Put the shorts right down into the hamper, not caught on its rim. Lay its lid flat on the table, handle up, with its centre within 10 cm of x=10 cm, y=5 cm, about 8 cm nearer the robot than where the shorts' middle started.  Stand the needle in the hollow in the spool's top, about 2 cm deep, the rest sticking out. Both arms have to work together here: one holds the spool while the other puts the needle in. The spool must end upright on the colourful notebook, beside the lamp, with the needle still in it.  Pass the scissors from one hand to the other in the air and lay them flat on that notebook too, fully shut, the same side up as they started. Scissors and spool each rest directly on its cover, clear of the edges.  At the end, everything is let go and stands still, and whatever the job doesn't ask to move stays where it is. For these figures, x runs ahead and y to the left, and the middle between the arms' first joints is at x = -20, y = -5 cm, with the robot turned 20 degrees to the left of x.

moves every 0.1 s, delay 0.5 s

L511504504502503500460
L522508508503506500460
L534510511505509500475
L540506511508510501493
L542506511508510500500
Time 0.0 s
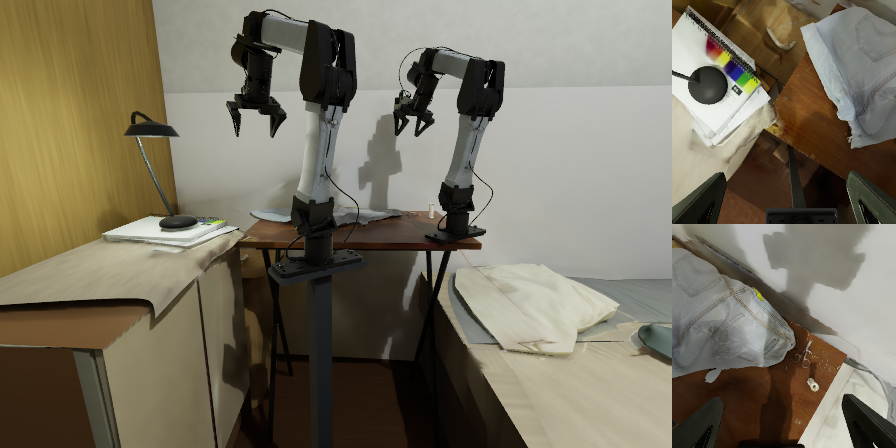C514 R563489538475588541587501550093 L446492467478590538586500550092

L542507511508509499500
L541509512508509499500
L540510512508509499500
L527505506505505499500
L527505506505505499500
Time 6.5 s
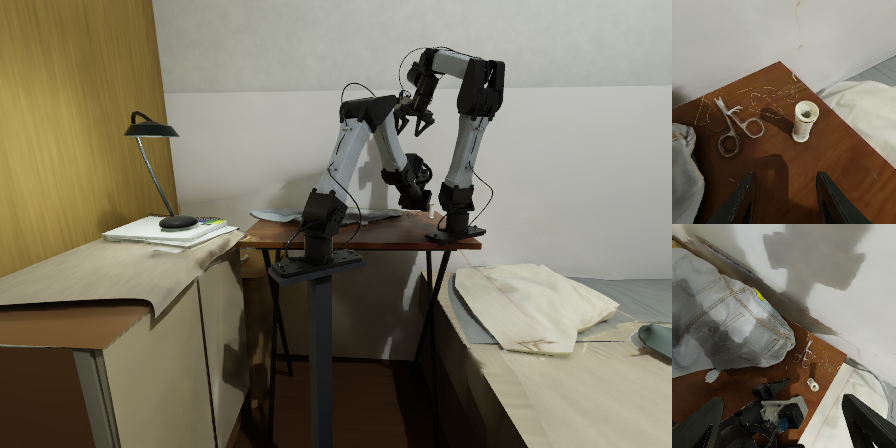C514 R563489538475588541587501550092 L579554525551555567580500440047

hold
hold
hold
hold
hold
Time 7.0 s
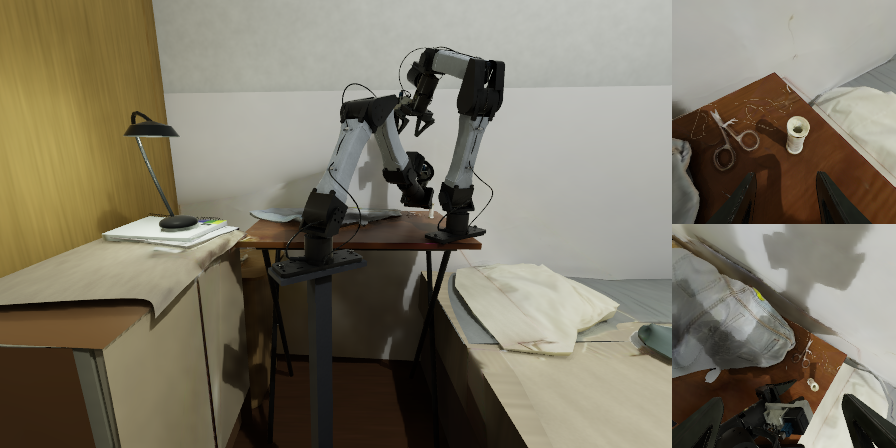C514 R563489538475588541587501550092 L582552525553552567578500438047

L507505505
L514510508500501500500
L512511507
L511512506
L511508507
L512506507
L509507504
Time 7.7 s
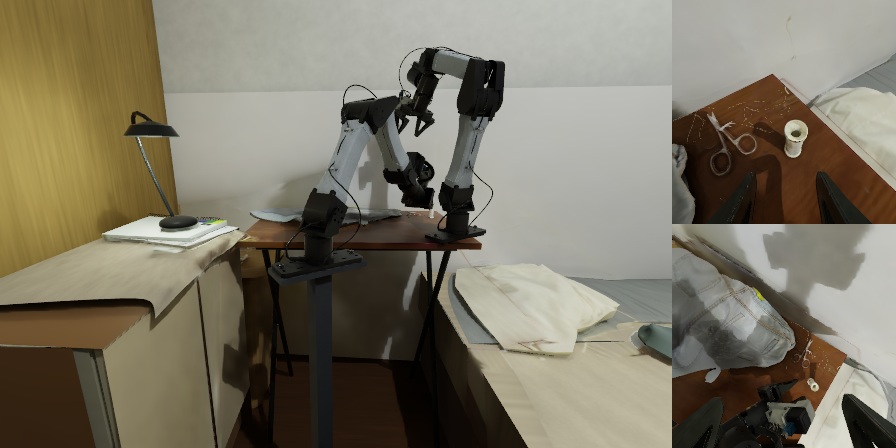C514 R563489538475588541587501550092 L584553527554552567578499437047

L506507503
L504507504
L504506504
L504506505
L504507505
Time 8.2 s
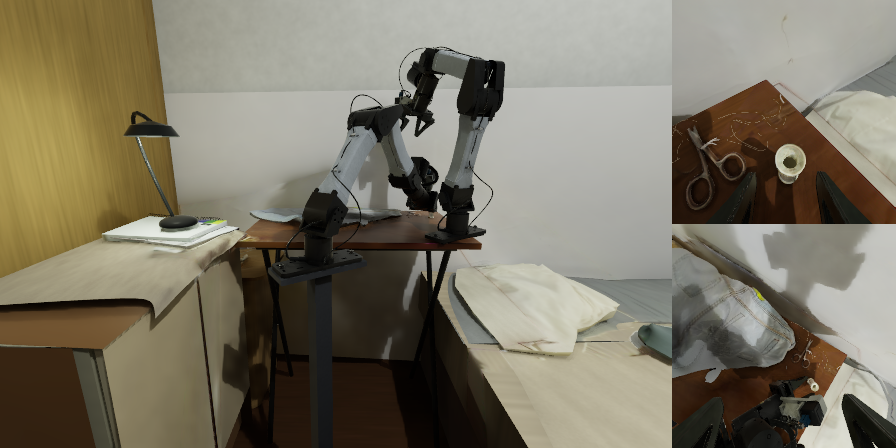C514 R563489538475588541587501550092 L589556531555551566577499436047

L503507503
L501506500
L499505499
L499504499
L499504498
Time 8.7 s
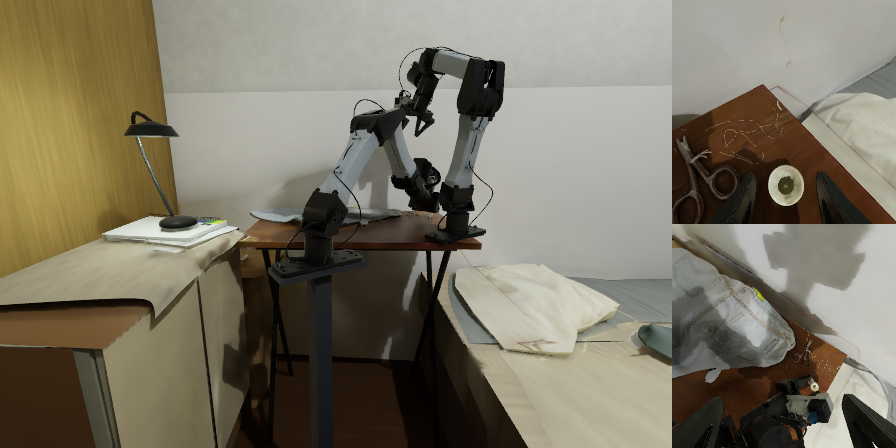C514 R563489538475588541587501550092 L592557533555551566577499436047

L499504498
L499504499
L499503499
L499502500
hold
L499501500500500500466
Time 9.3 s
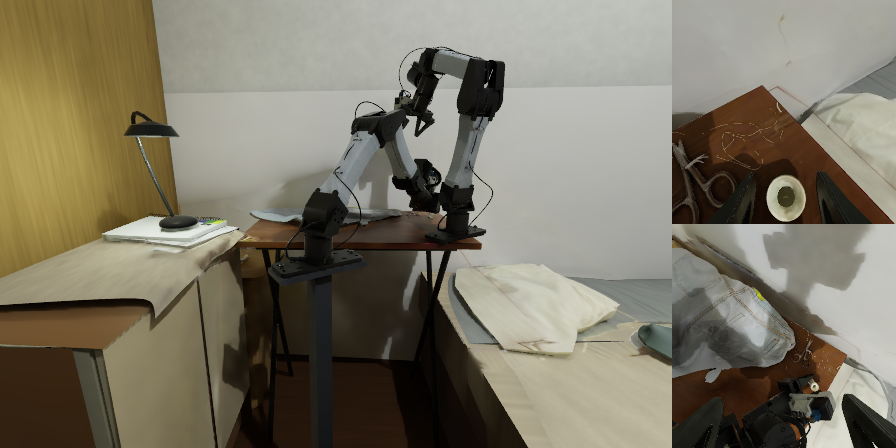C514 R563489538475588541587501550092 L592558534555551566577499436047

L499501500500500500466
L499501500500500500484
L499501500500500500494
L499501500500500500494
L499501500500500500494
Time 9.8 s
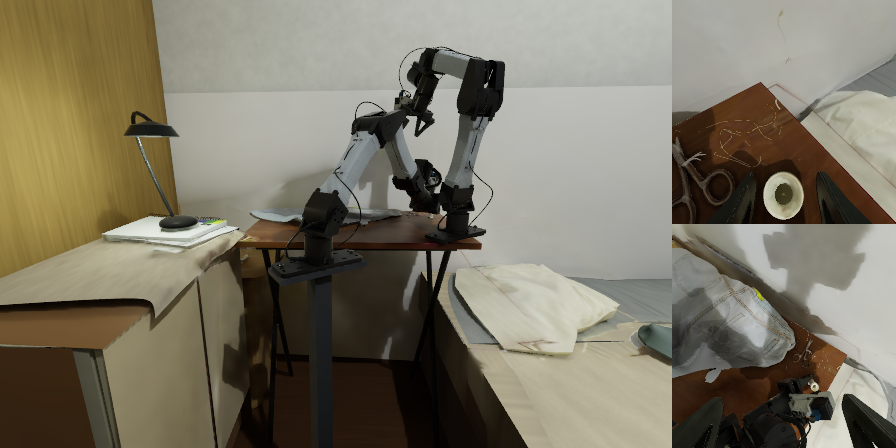C514 R563489538475588541587501550092 L592558533555552565577499436029

L499501500500500500504
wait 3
R500500500500500500460 L497489498
R500500500500500500460 L496476496
R500500500500500500460 L486466491
R500500500500500500466 L478455488501498500500
R500500500500500500478 L475447488503498498500
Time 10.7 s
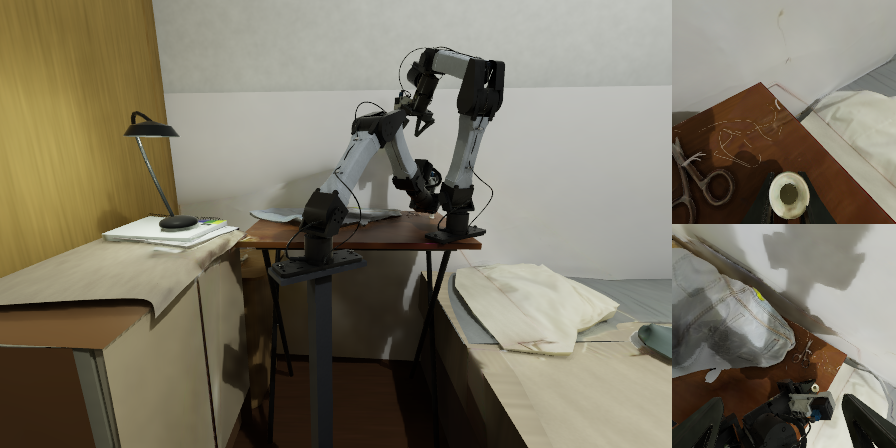C514 R563489538475588541587501550082 L592558533555552565577499436019

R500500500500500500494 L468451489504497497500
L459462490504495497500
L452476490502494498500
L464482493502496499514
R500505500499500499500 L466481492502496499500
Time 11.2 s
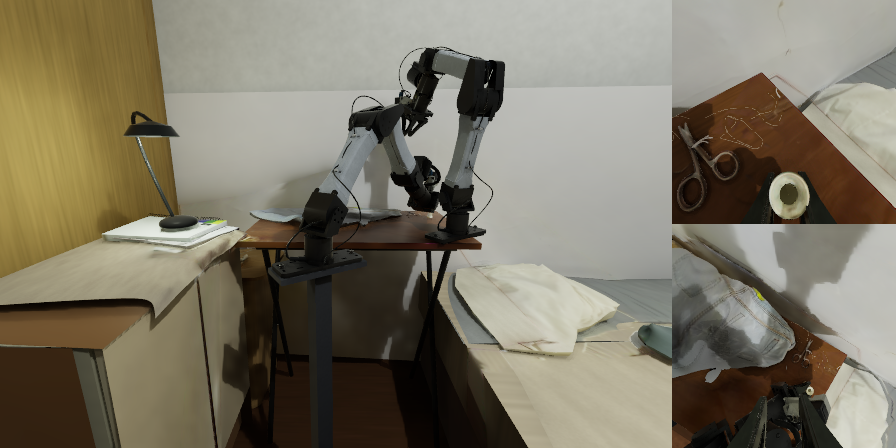C514 R563489538475588541587501550020 L588554529553556564577499436019

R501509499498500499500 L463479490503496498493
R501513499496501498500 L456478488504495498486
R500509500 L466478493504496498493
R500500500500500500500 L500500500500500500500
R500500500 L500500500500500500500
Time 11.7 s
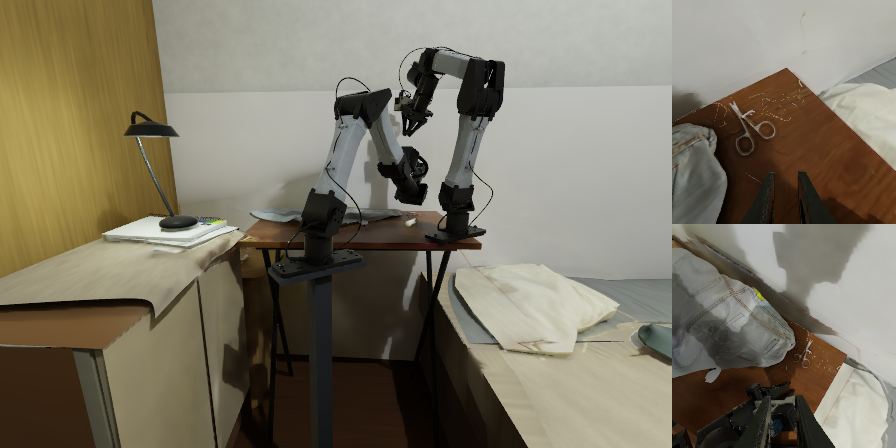C514 R563490538475588541587501550020 L574549524550556567580499441026

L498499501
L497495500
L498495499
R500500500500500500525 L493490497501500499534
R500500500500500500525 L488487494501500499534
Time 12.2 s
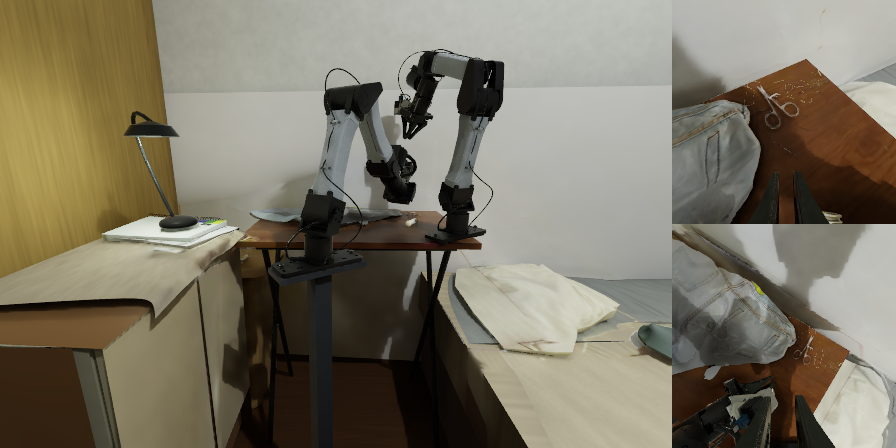C514 R564492537477589539587502549020 L565549522546556569583499444013

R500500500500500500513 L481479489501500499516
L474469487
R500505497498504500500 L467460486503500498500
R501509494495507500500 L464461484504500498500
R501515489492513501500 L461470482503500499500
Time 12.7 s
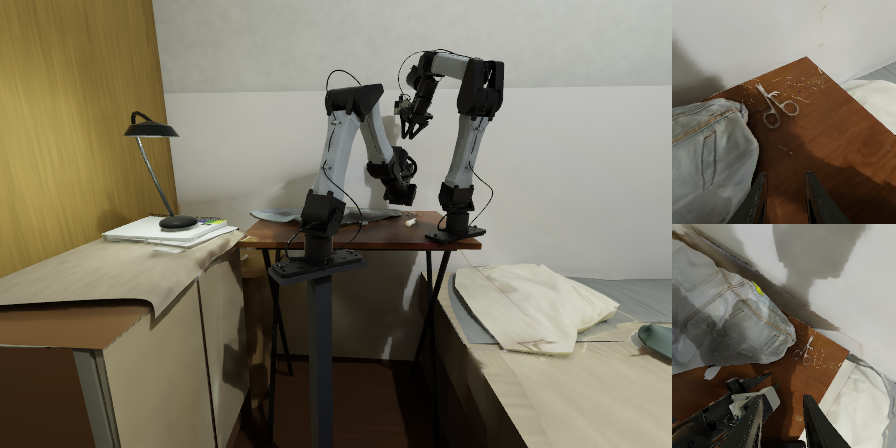C514 R564492537477589539587502549044 L564550522546556568583499444046

R501519485490517501500 L459478481
R501514487492514501500 L471485486
R502514486491517501500 L471488486502501499500
R502516484490519501500 L468490483
R502513486492515501500 L473491485
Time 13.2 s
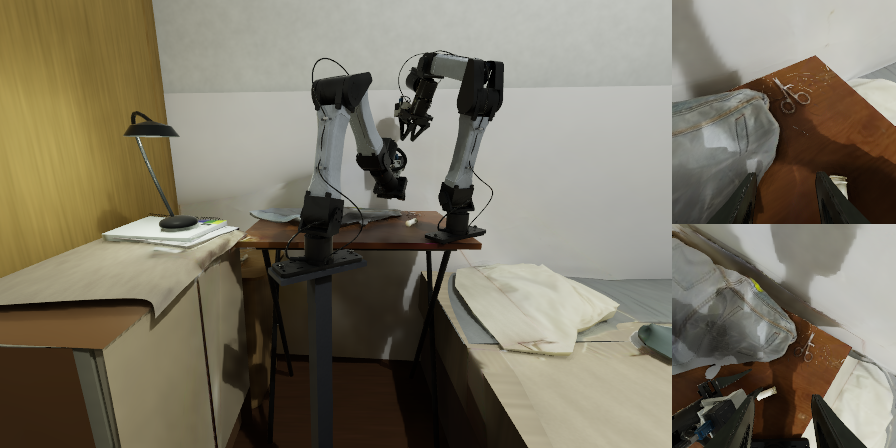C514 R564496536479591535590504543045 L550541516544556570585499447046

R503515486491517501500 L472488486502501499500
R503517484490518501500 L469490483
R502513486492515501500 L474492485
R502515485491516501500 L473491485502501499500
R502517483490518501500 L471493482502501499500
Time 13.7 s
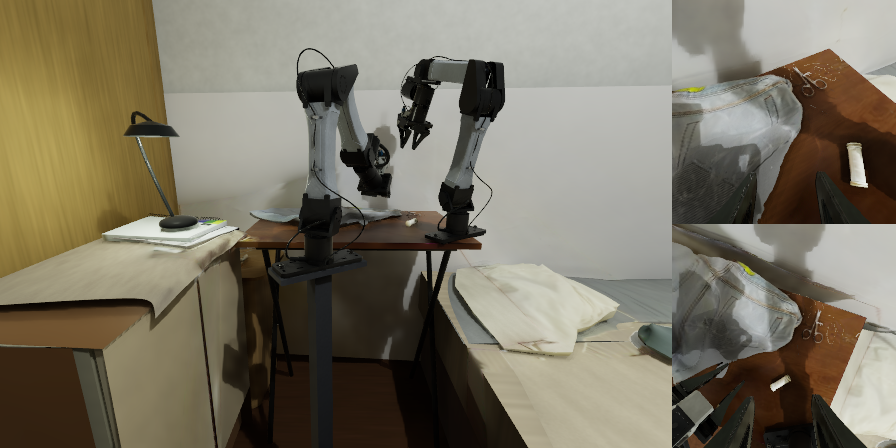C514 R564502531483595528596509526045 L538539513542556571586499449046

R501513486492514500500 L475494484
R501514485491516500500 L474492484
R501517484490518501500 L470493482502502500500
R501514486491515500500 L476494485
R500514485491516501500 L477493485503502499500
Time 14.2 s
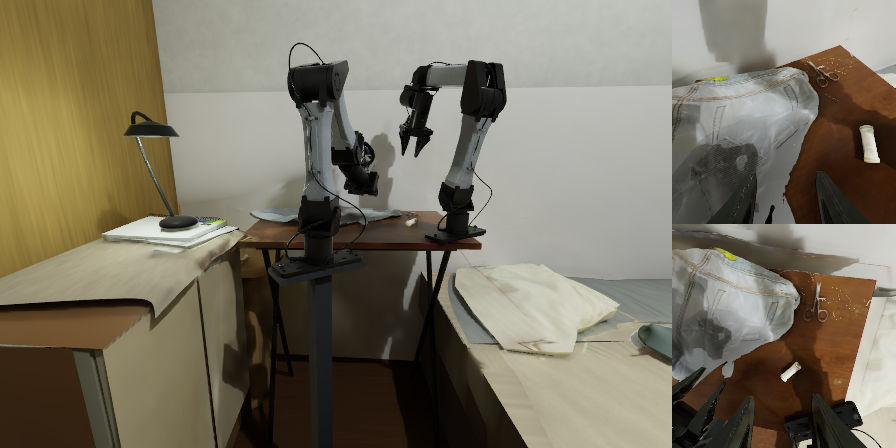C514 R565509526487597519599513505045 L527539509541556572587499451046

R500517483490518502500 L472495482
R499514485491514502500 L477496483
R498514485491515502500 L478493483503503500500
R497516484490518503500 L475494481502503500500
R498513486491514503500 L479495484
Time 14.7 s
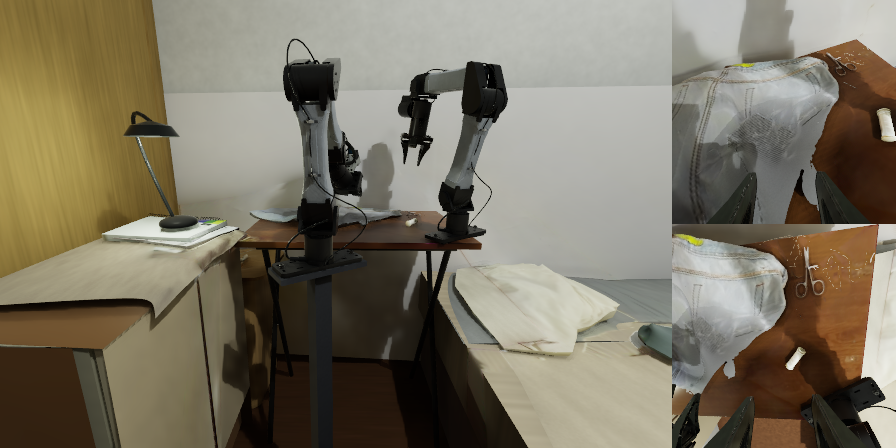C514 R566515522490599511598512485045 L515537505539555574589499454046

R497513487491516503500 L479493485503503500500
R497516486490518503500 L475495482503503499500
R497513488492515503500 L480494485503503499500
R497514487491516503500 L480493484504504500500
R497515487490519503500 L477494482503504500500
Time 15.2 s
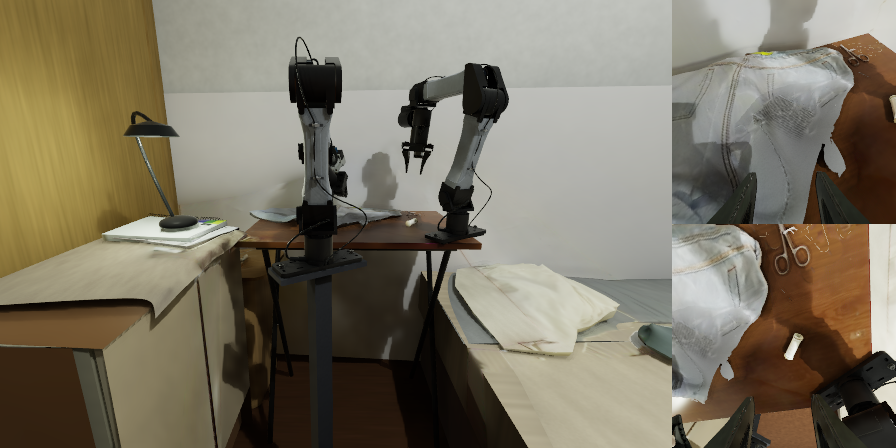C514 R567523516492600499593508464045 L501537501536556574590498457046

R498512489492515503500 L482492486504503500500
R498517489492516503500 L481488488506504500500
R497523488491517503500 L477487487506504500500
R498519488492515503500 L480486490507504501500
R498520491494511503500 L485483495508505502500
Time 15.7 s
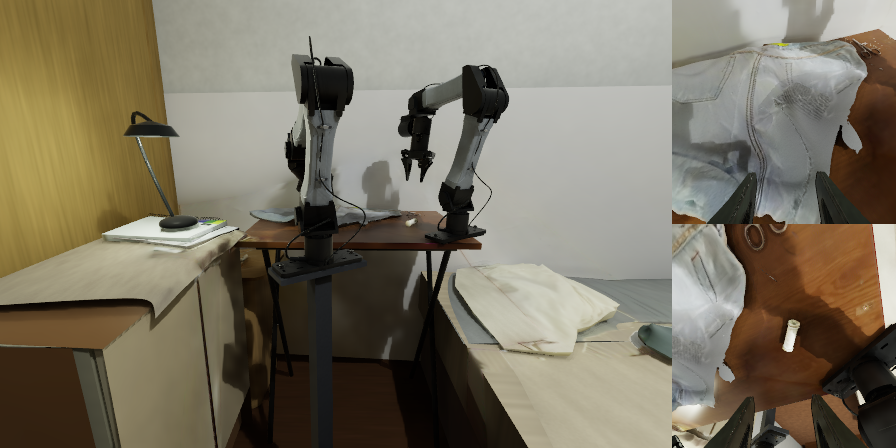C514 R567529511490599489585503448045 L489539496535558574592496460046

R497520496497508503500 L487484496507505501500
R498522495496506502500 L485486496506503501500
R498517495497504501500 L488486498506503501500
R498514496497503501500 L492486499506504501500
R498513497497502501500 L495487499505504501500
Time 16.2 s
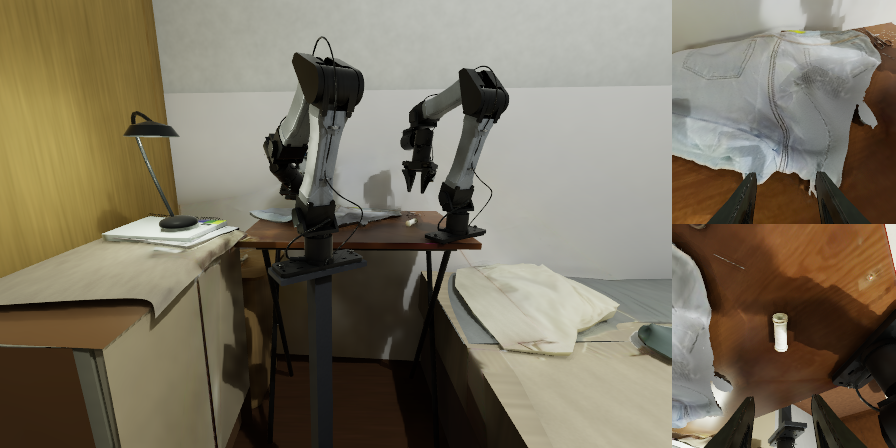C514 R567538507486598483575499434045 L480539491534557575592495461046

R498511498497502501500 L496488499505503501500
R499511497497502501500 L496488500505503501500
R499510498 L496488500505502500500
R499510497 L496488500504502500500
R499510498 L496488500504502500500
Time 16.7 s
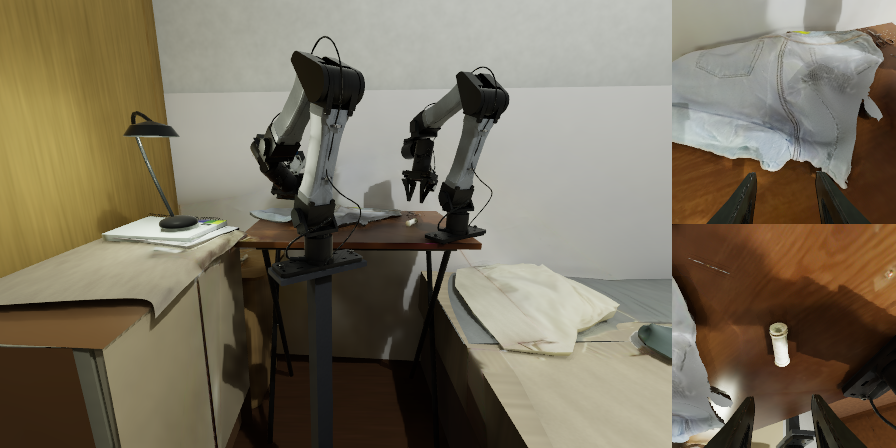C514 R567545506484597483572499431045 L474538489534557575592496461046

R499507498 L497488501504502500500
R499504498 L498488501504502500500
R498502498 L500488501504502500500
R498502498 L500488501504502500500
R499502498 L500489501504502500500
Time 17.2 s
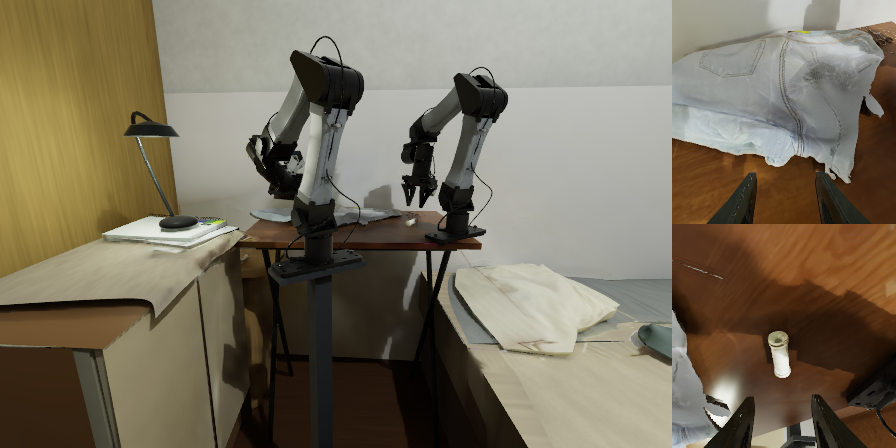C514 R567549506484597483572499431045 L473538488534556575592496461046

R499501498 L500489501504502500500
L500490501504501500500
L501493501
L501495500
L500496500
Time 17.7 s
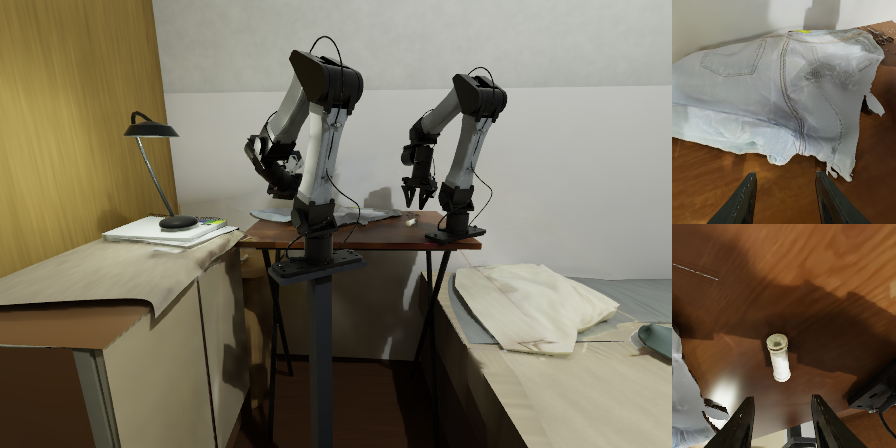C514 R567550506484597481572498430045 L472538488535556575592496460046

L499497500
hold
hold
hold
R500509501500496500500
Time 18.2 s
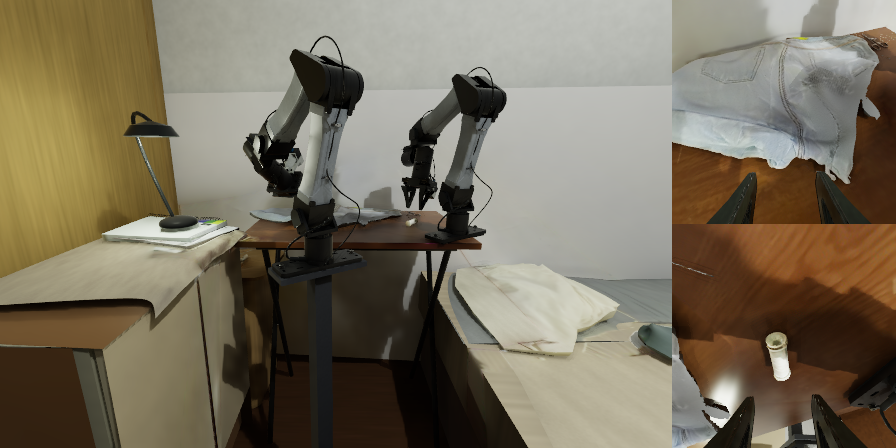C514 R566550505483597481571498430045 L472536489536554576591497459046

R499517502500494500500
R500515500500494500500
R500513499500493500500
R499512501501493500500
R499512501501493500500
R501511499500494499500
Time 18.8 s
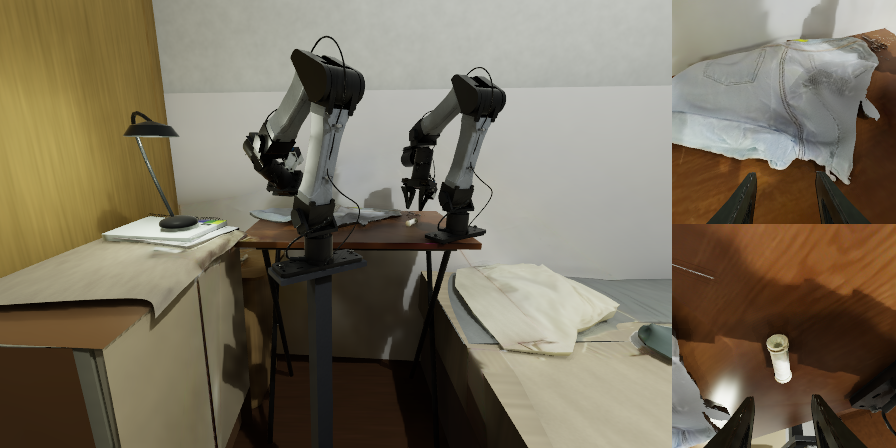C514 R566553506483597481572499430045 L472535489536553577591498459046

R501509500501495499500
R500509500501495499500
R500508500501496500500
R500509499501496500500
R500509499501496500500
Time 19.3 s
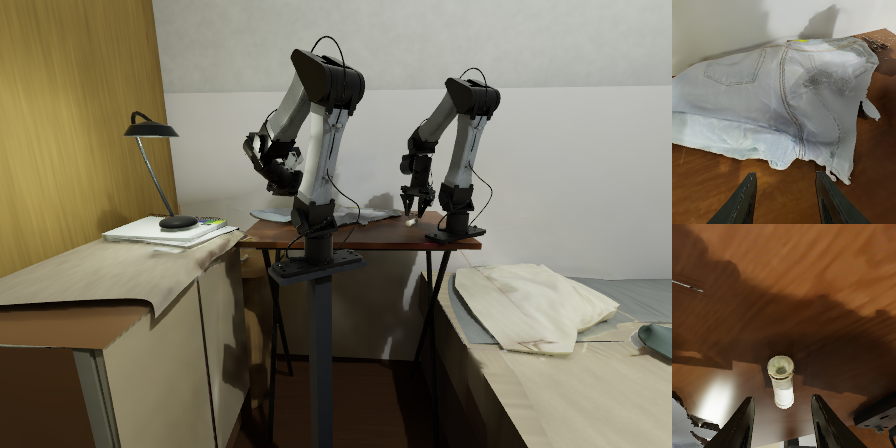C514 R566558506484596479574498433045 L472535489536553577591498459046

R501506499501497499500
R500503500500497499500
R500501501501497499500
R500500501501497499500
R500500502502497500500
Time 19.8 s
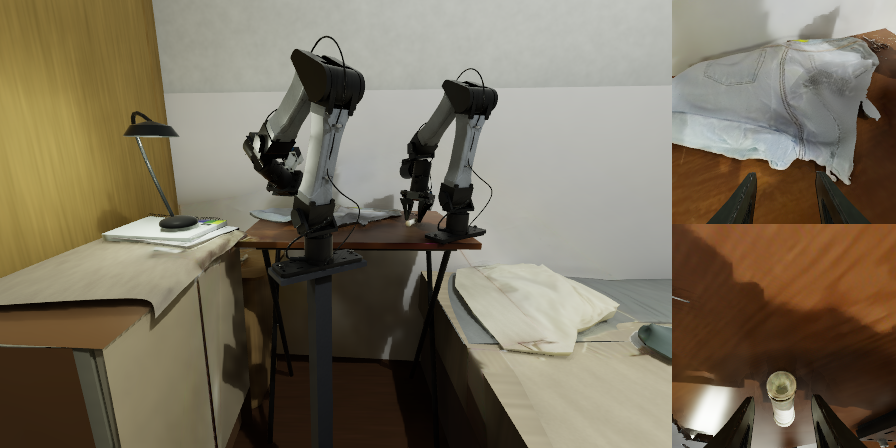C514 R566562506483596479575499434045 L472535489536553577591498459046

R499500502502497500500
R499500501501497500500
hold
R500499501501498500466
R500499501501499500466
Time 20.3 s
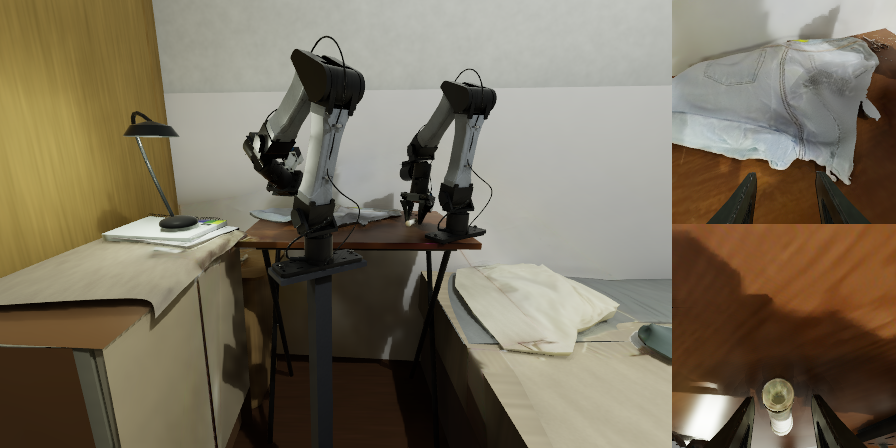C514 R566563506484596478575498434045 L472535489536553577591498459046

R500499501500500499484
R500499501500500499494
R501499501500500499494
R501499502501501499494
R500499502501501500504
